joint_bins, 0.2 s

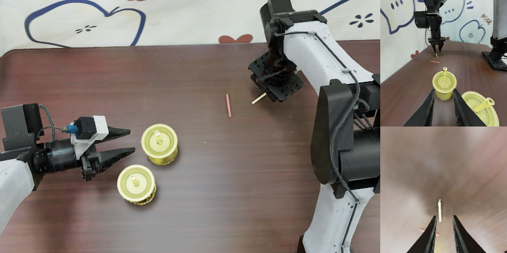R joints 2 119 86 -59 0 60, 379 -216 31, -3 0 -100, -85 -53 2, 30. L joints 6 87 36 -16 74 65, 267 94 120, 20 -95 -26, -98 -21 2, 35. Camera 44 -10 825, 32 -3 -95, -9 -100 0

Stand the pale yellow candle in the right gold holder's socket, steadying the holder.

130 130 131 127 128 130 81 128 128 128 128 128 128 93
